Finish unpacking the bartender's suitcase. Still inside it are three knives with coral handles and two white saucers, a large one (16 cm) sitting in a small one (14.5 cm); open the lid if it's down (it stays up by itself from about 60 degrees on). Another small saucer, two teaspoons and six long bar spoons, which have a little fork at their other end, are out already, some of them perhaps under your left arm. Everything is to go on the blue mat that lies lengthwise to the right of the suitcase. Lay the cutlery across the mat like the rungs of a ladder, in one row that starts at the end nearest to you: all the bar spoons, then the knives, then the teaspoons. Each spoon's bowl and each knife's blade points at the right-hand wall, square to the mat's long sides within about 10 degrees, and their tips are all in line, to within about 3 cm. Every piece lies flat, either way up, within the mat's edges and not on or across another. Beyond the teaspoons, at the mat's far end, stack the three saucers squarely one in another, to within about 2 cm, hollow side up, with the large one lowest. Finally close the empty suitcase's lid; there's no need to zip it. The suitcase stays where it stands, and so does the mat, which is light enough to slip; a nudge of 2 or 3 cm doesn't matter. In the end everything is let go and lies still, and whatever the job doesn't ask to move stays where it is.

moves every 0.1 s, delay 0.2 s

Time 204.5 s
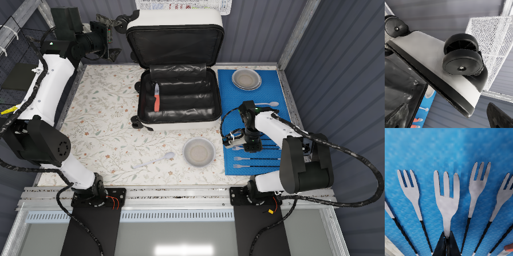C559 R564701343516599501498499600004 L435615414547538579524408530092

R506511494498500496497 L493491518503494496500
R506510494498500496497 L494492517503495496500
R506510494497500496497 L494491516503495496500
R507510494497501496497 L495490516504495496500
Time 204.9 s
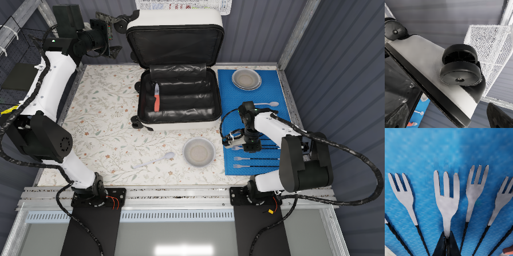C559 R564702344516599502497498600004 L434615417545538581520407532092

R507510493497501496497 L496490515504496496500
R507508493498501497497 L496491512504497497500
R506507493498500497497 L497490509504497498500
R506506493498500497497 L497490508504498499500
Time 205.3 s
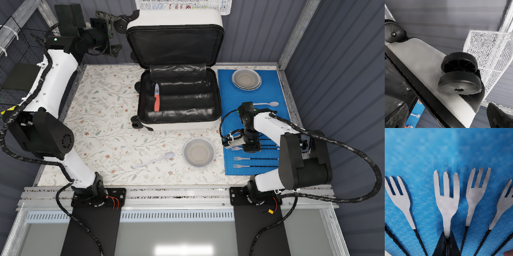C559 R564704344516599502497498600004 L434615420544537582516407533092

R506505493498501496497 L497489507504498499500
R507505493498501496497 L498490506504498499500
R506504494498501497497 L498492506504498499500
R504502496 L498494505503499499500
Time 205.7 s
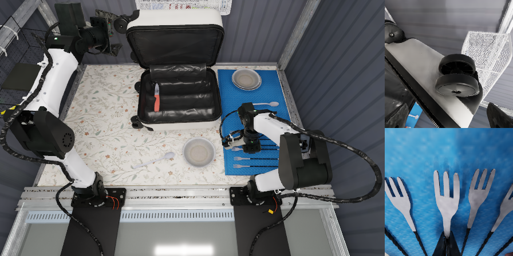C559 R565704344517599502497499600004 L434615421544536582516407533092

R502501498 L499496504
L499498502
L499498501
L499498500
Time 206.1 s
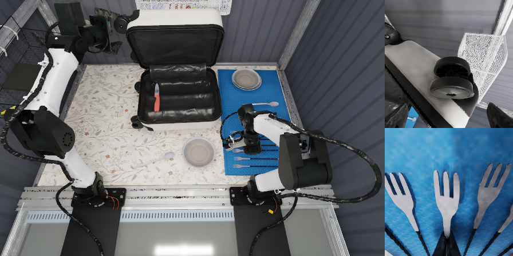C559 R566705343519598501497500600004 L433614422543534584515406531092

hold
hold
hold
R500501499500500500518
R500501499500500500518
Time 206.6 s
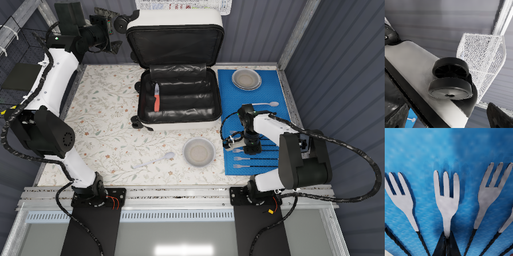C559 R566705343519598501497500600004 L433613422543534584514406530092

R500500500500500500513
hold
hold
hold
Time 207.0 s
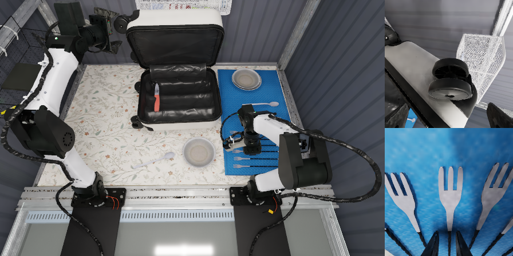C559 R566705342519598500498500600021 L433613422543533584514406530092

R500493501
R500487501
R500479501
R499472503
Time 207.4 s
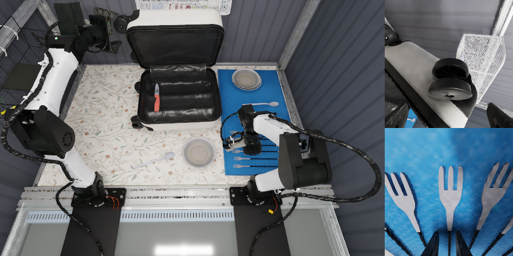C559 R566705342519598500498501600021 L433613422543533584514406530092

R492467506502504502500
R485465507502508504500
R475463510503513507500
R467463512503516509500
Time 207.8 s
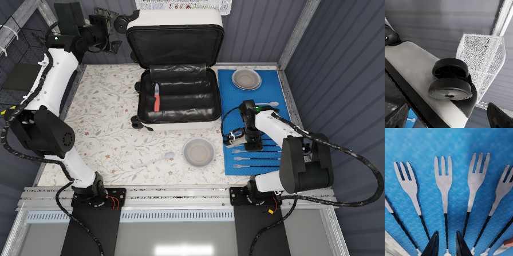C559 R566698344519598501500499600021 L433613422543533584514406530092

R459464513503519511505
R454466514502522512505
R454470513502522512507
R455473513501522512505
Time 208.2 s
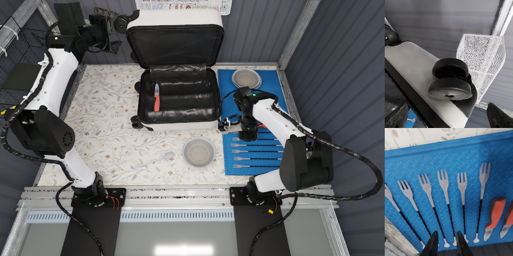C559 R557687351513599505514493599024 L433613422543533584514406530092

R461478510501520510500
R460481511501519510505
R458482513501518510505
R458482515502517510500
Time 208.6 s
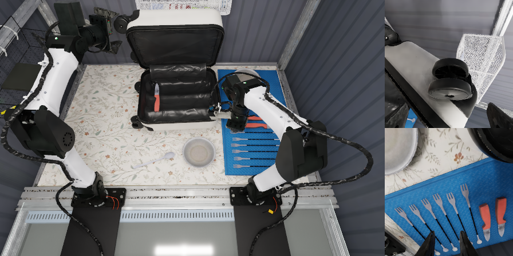C559 R545679357506600507533491594031 L433613422543533584514406530092

R455484516502518511505
R454487517503518511500
R453488517502518511500
R452490519503518511500
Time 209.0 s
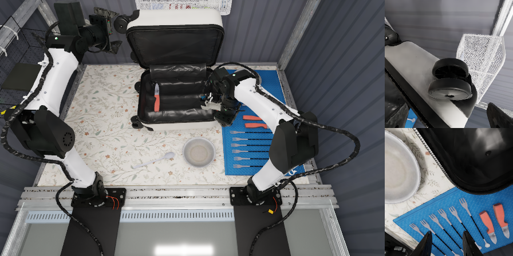C559 R533675362501600508549492587038 L433613422543533584514406530092

R451492521503518512500
R449493521504517512500
R447494523504517513500
R446495524505517513500
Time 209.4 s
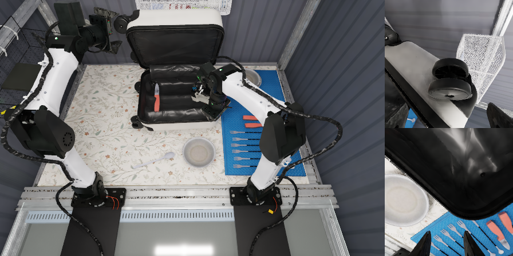C559 R522674367497599510563494577039 L433613422543533584514406530092

R445495525505517514500
R458494519504513512500
R457494519504513512500
R455495520504514512500
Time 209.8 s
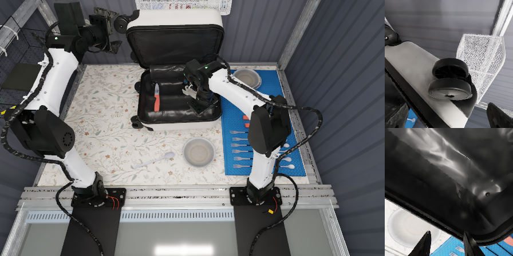C559 R509675373493599513575497566039 L433613422543533584514406530092

R446496523505515513500
R456496517504511511500
R457497517504511511500
R455495520504513512500
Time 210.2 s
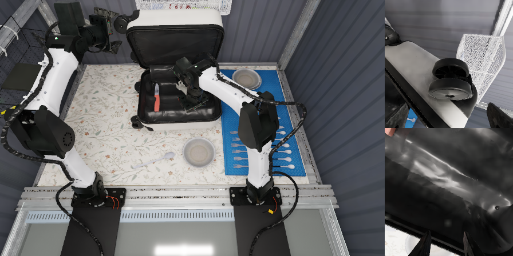C559 R499677378489598516583500556039 L433613422543534584514406530092

R448496524505515513500
R444499523505516514500
R445501522505516514500
R449499521505516513500
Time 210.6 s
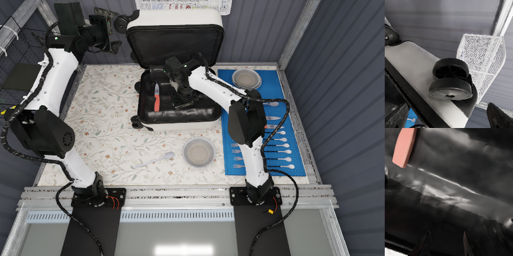C559 R488679384486597519590505544039 L433613422543534584514406530092

R450498523505516514500
R452498521505516514500
R456498520505514513500
R461498517505512511500
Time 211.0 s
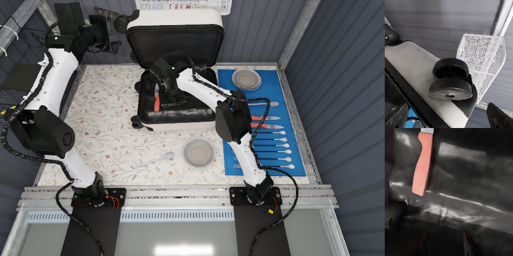C559 R476682389481596522595512530039 L433613422543534584514406530092

R466497515506510510500
R470496513506509509500
R474494512506507509500
R475492512506505509500
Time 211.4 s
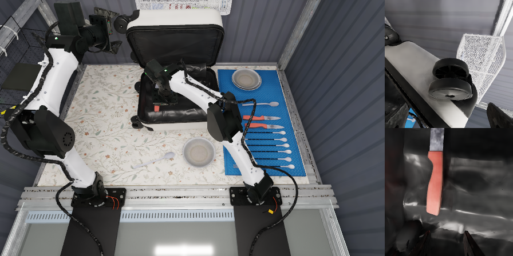C559 R468686392479594525597517518039 L433613422543534584514406530092

R478494511506503508500
R480495510506502507500
R481497508506500506500
R482499507505500505500
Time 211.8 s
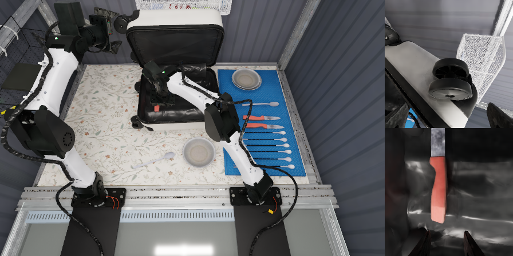C559 R466687394478594527597519512039 L433613422543534584514406530092

R483499506505499505500
R485499505504499504500
R485496504505499504500
R486496504504499504500
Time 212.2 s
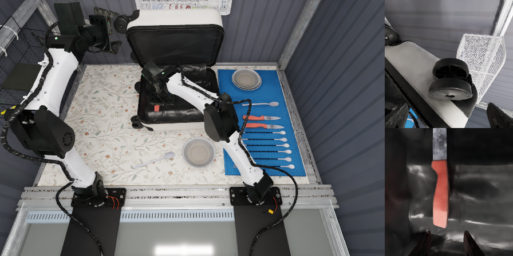C559 R465688395477593529597521511039 L433613422543534584514406530092

R486496504504499504500
R486496503504498504500
R488496503504498503500
R491496502503499503500
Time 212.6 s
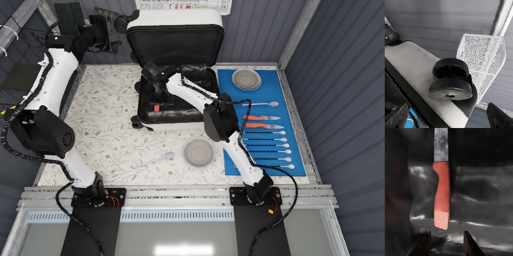C559 R464688395476593529597521511039 L433613422543534584514406530092

R495497502
R499498502
hold
hold
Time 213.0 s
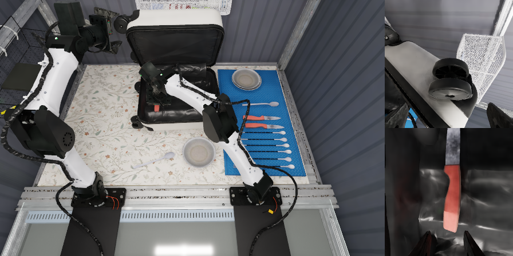C559 R461687396473591532596524513039 L433613422543534584514406530092

R502500501
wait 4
R500511503
R498521506
R496529506
R496533505
R497528504
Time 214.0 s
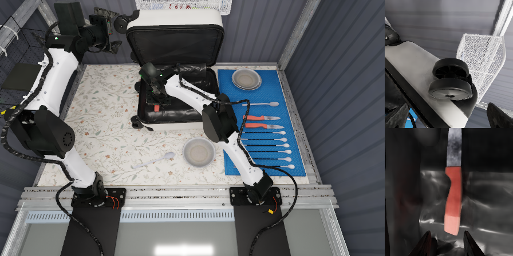C559 R460689396473591532596524513039 L433613422543534584514406530092

R496520505
R496512505
R497508504
R499507502
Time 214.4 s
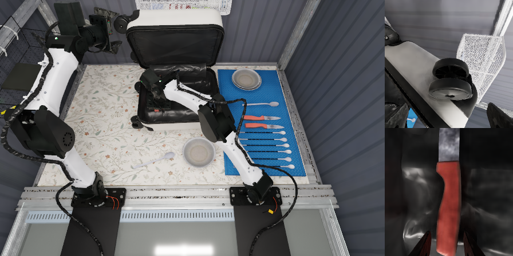C559 R459697397474591531596523513039 L433613422543534584514406530092

R500506501
R501507501
R501506501
R501506500
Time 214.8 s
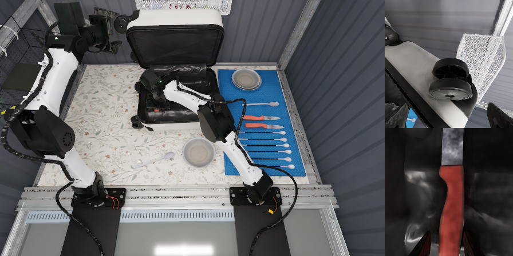C559 R458698398473591532596524513039 L433613422543534584514406530092

R501506500
R501506500499500499461
R501506500499500499461
R500505499499499499475
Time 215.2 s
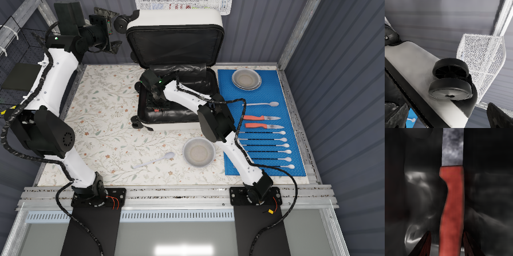C559 R459698398473591533596524513032 L433613422543534584514406530092

R500505498499499499476
R500505499499499499476
R501498496
R501491494
R501478491
R502465487
R502466488
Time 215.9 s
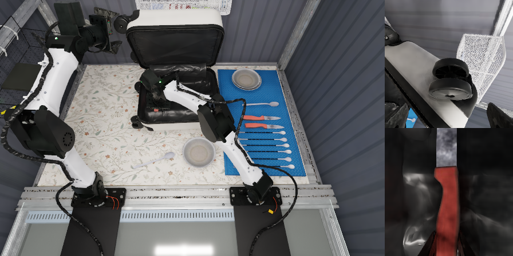C559 R459698398474591533596524513025 L433613422543534584514406530092

R500468492
R498472494
R496472495502500503490
R494471497503500504490
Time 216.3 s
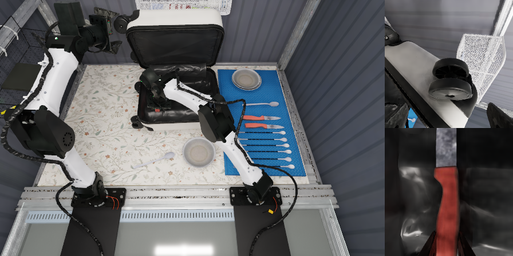C559 R461697396477593530597521512025 L433613422543534584514406530092

R494472498503500504490
R495475499503500504490
R497478500503500504490
R499482501502500503490
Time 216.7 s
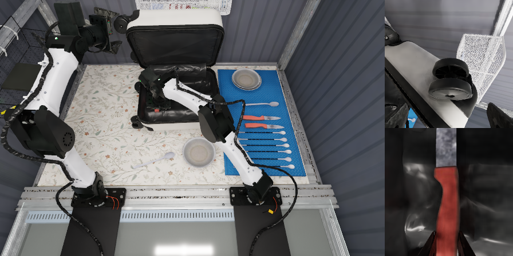C559 R460695395477593530597521513025 L433613422543534584514406530092

R500489501
hold
R501505501
R501506501
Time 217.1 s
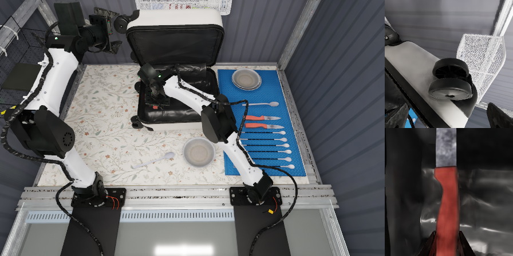C559 R459688395473591532596523513025 L433613422543534584514406530092

R501506501
R501505501
R500505501
R501505501
R500505501
R500506501
R500506500
R500506500
R501507500
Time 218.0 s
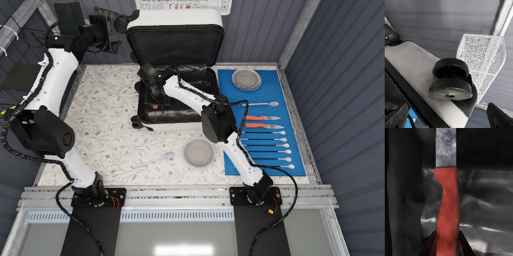C559 R459688395473591532596524513025 L433613422543534584514406530092

R501507500
R501506499
R500504499
R500502500
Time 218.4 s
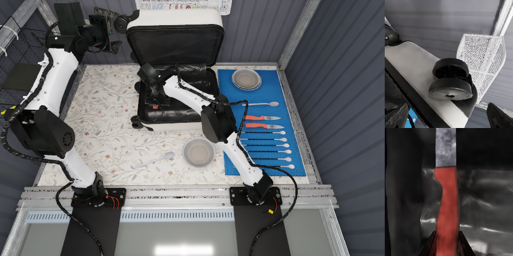C559 R459689395474591532596523513025 L433613422543534584514406530092

hold
hold
hold
hold
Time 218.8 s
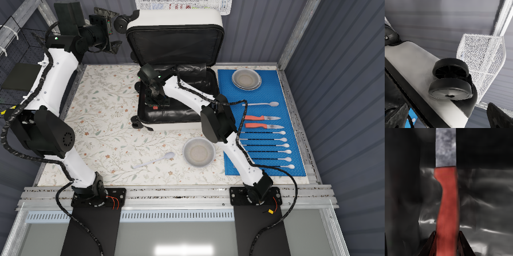C559 R459689395474591532596523513025 L433613422543534584514406530092

hold
R508487497502505500490
R516476494505509499490
R528461491507514499490
R535439492511517501490
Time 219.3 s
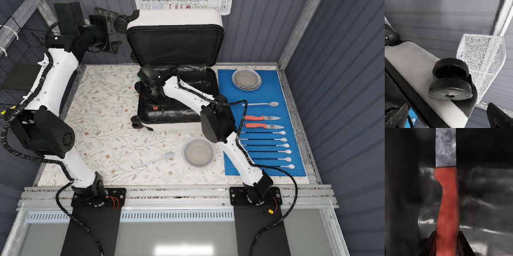C559 R460691395476592531597522511025 L433613422543534584514406530092

R541425494514519504490
R548425496515521504490
R551443498512522503490
R551461502508522502490
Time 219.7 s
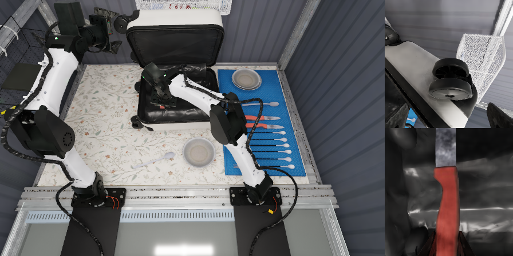C559 R471680391483591539598520498025 L433613422543534584514406530092

R549474504505520501490
R552481506504520500490
R554482504503520500490
R553480502503519500490
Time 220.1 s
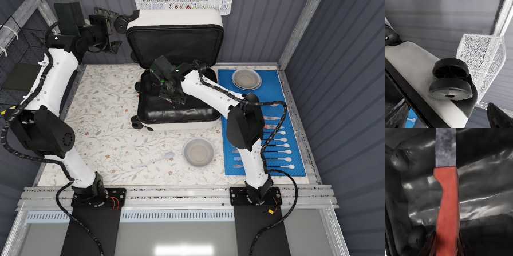C559 R484669391489588546596522481025 L433613422543534584514406530092

R554480502503519501490
R555483502502519500490
R554487501501519500490
R554490501501519500490
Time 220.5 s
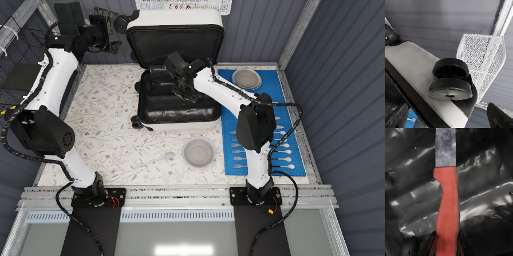C559 R498667392496588547591523464025 L433613422543534584514406530092

R555492500500519499490
R554493499500519499490
R554493500500519499490
R554495499500519499490
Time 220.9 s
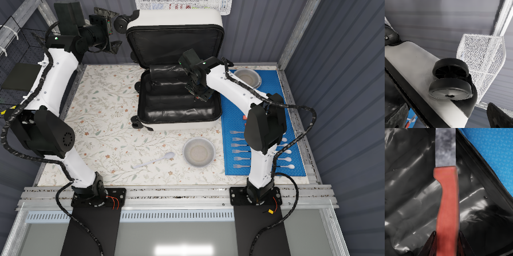C559 R512667394504589545582523448025 L433613422543534584514406530092

R552496498500518499490
R552499498499519498490
R552501498499519498490
R548501497499518498490
